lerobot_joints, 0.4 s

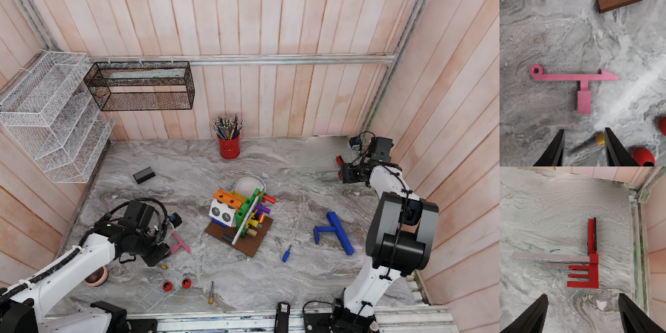R joints -18 101 76 -21 -12 -22, 460 -426 116, 65 0 -76, 10 -99 8, 68. L joints -19 66 38 -40 9 26, 216 209 55, 24 -25 -94, -73 -69 -1, 38. Camera -115 -55 858, 63 -1 -77, -3 -100 -1
{"right_j1.pos": -18.4, "right_j2.pos": 101.2, "right_j3.pos": 75.6, "right_j4.pos": -20.9, "right_j5.pos": -11.7, "right_j6.pos": -22.5, "right_grip.pos": 63, "left_j1.pos": -18.6, "left_j2.pos": 65.5, "left_j3.pos": 37.5, "left_j4.pos": -40.4, "left_j5.pos": 8.8, "left_j6.pos": 25.8, "left_grip.pos": 35}

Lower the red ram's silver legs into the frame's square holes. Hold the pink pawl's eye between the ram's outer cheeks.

{"right_j1.pos": -19.3, "right_j2.pos": 104.0, "right_j3.pos": 76.7, "right_j4.pos": -24.9, "right_j5.pos": -11.8, "right_j6.pos": -20.9, "right_grip.pos": 64, "left_j1.pos": -18.6, "left_j2.pos": 65.5, "left_j3.pos": 37.5, "left_j4.pos": -40.4, "left_j5.pos": 8.8, "left_j6.pos": 25.8, "left_grip.pos": 36}
